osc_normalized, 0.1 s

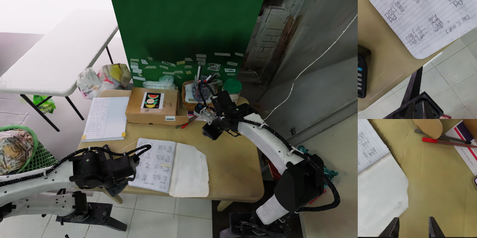R 329 -137 170, 25 33 -91, 79 -61 0, 33. L 99 198 138, 19 -2 -98, -65 -75 -12, 9. Camera -98 -39 877, 56 3 -83, 7 -100 1

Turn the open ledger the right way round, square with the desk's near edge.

[0.016, 0.056, -0.028, 0.004, -0.005, 0.052, 0.50, -0.018, -0.029, -0.041, 0.005, 0.003, -0.012, 0.82]
